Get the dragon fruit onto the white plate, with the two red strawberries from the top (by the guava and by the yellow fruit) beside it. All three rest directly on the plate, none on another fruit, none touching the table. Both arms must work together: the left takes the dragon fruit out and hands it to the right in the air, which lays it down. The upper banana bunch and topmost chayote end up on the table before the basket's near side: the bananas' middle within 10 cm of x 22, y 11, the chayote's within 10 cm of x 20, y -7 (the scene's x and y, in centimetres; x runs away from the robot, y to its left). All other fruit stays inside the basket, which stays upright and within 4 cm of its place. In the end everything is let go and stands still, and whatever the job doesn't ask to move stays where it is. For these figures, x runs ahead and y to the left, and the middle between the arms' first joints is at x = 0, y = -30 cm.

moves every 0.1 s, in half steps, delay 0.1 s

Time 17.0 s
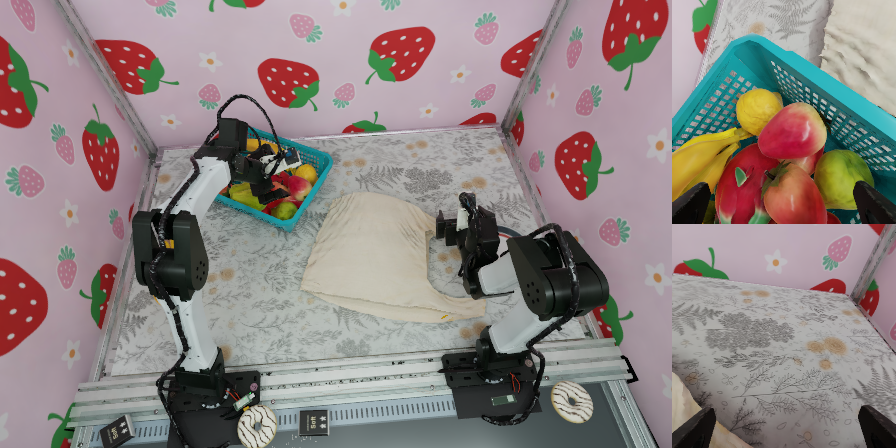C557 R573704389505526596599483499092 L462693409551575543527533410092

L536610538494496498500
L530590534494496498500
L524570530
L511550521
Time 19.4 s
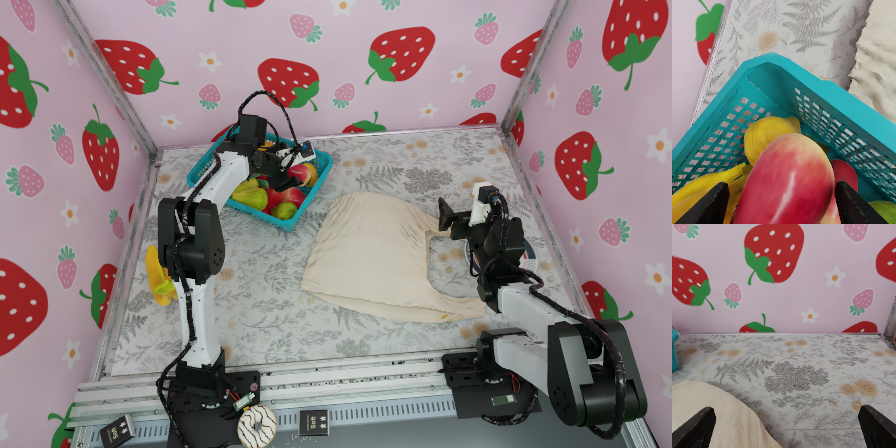C557 R563675379476505597597511523092 L468693419551573544529534410068

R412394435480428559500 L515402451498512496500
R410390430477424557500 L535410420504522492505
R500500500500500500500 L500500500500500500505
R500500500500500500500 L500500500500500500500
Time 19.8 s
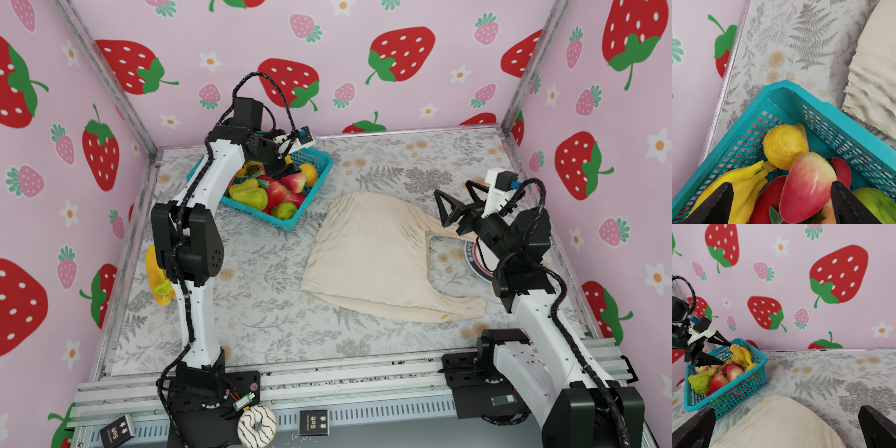C557 R554655371450495586581531549092 L470683416553573543526535410060

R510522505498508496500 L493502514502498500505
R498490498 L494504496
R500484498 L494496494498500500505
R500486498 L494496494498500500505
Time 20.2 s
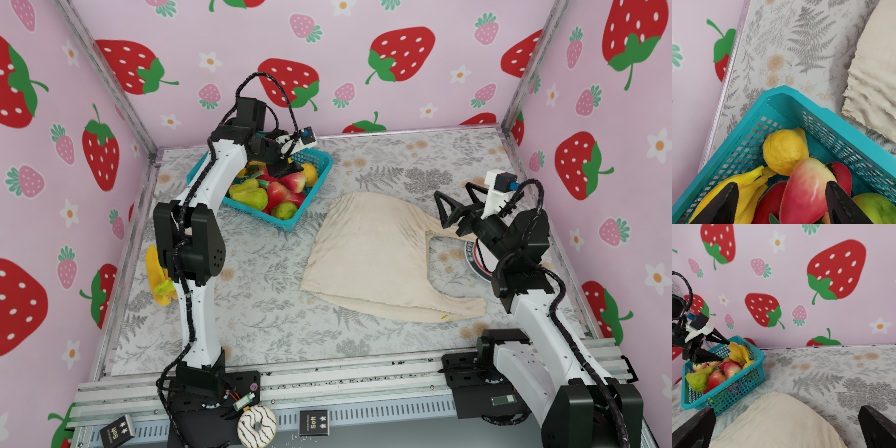C557 R556661373453499588584531545092 L471684418553572544526536410054

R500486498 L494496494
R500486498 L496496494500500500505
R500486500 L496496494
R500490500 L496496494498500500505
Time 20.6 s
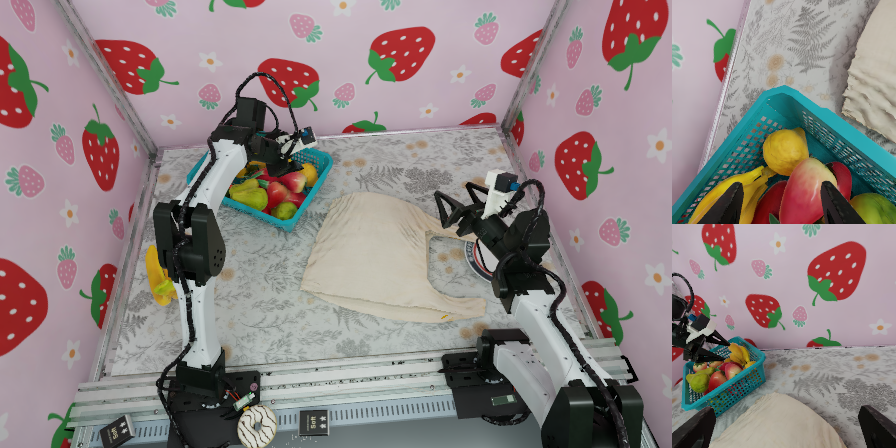C557 R556660373453498588584531545092 L471684418553572544526536410048

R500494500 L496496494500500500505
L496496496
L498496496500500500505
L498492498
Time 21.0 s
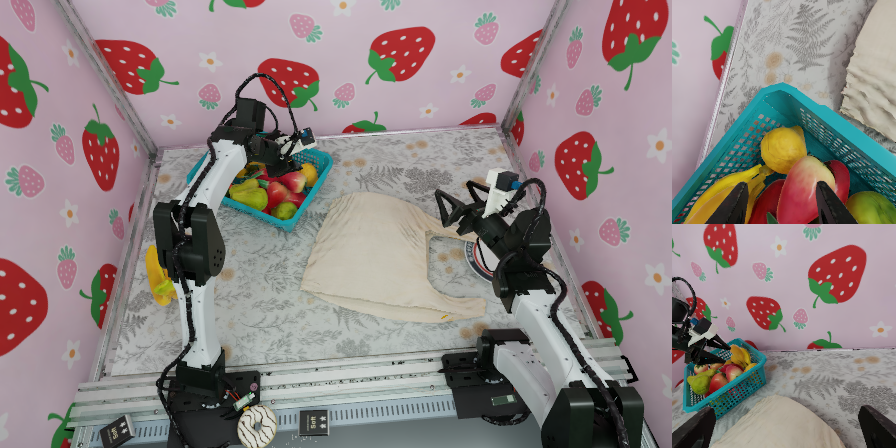C557 R556659373453498588584531545092 L470685418552573544527534410042

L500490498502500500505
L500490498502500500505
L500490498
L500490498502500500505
